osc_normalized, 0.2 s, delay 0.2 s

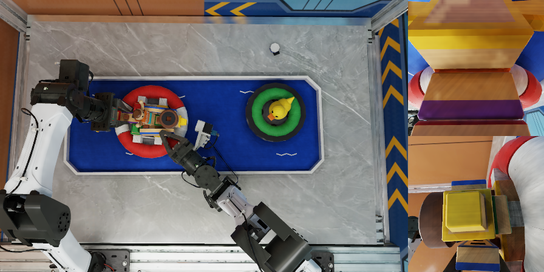R 377 96 84, 69 72 -6, -8 -1 -100, 31. L 430 214 72, -3 -50 -87, 100 -8 1, 31. Camera 301 -10 860, 10 -1 -100, 1 -100 1

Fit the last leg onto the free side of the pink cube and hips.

[-0.021, -0.005, 0.022, 0.014, -0.017, 0.001, 1.00, 0.000, 0.002, 0.001, 0.007, -0.001, 0.001, 1.00]
